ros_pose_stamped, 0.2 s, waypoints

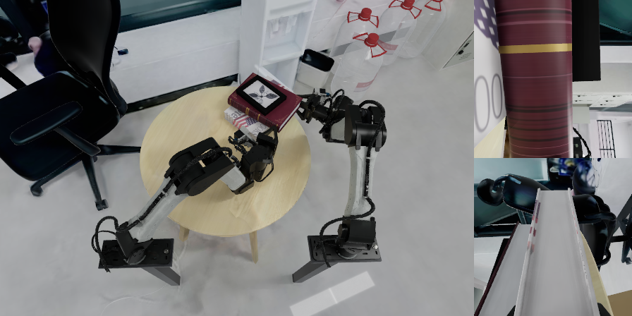R 558 -225 25, 55 83 -2, -4 0 -100, 40. L 388 -121 78, 91 -42 -1, 1 1 100, 0. Camera -181 39 899, 49 -3 -87, -3 -100 2
right_pose: {position: {x: 0.5579, y: -0.2252, z: 0.0248}, orientation: {x: -0.682, y: 0.218, z: -0.189, w: 0.672}}
right_gripper: {position: 0.0401}
left_pose: {position: {x: 0.3883, y: -0.1213, z: 0.0784}, orientation: {x: 0.596, y: 0.387, z: 0.376, w: 0.595}}
left_gripper: {position: 0.0000}

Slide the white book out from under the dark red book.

right_pose: {position: {x: 0.5534, y: -0.2187, z: 0.0249}, orientation: {x: -0.684, y: 0.206, z: -0.182, w: 0.676}}
right_gripper: {position: 0.0000}
left_pose: {position: {x: 0.3875, y: -0.1216, z: 0.0660}, orientation: {x: 0.611, y: 0.386, z: 0.374, w: 0.581}}
